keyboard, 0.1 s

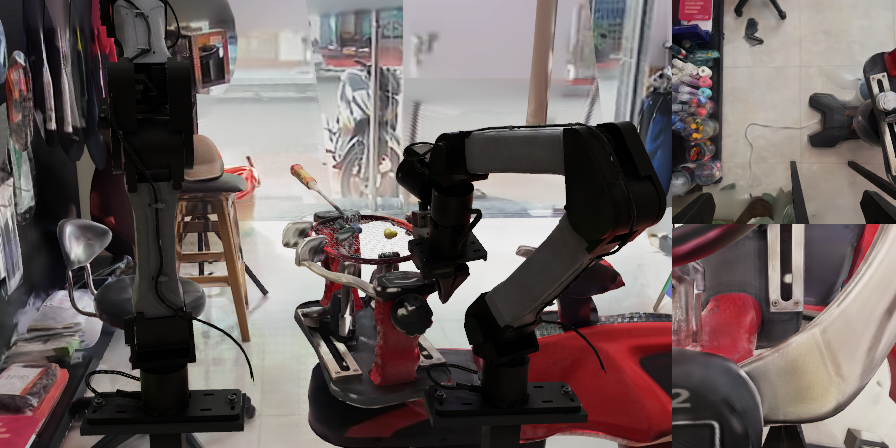R 167 457 1133, 1 95 30, 96 -9 26, 0. L -286 251 1227, -4 87 49, 100 1 6, 92. Camera 1501, 0 29 96, 100 -1 0

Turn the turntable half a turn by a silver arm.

R> a14 r1 s4 q2
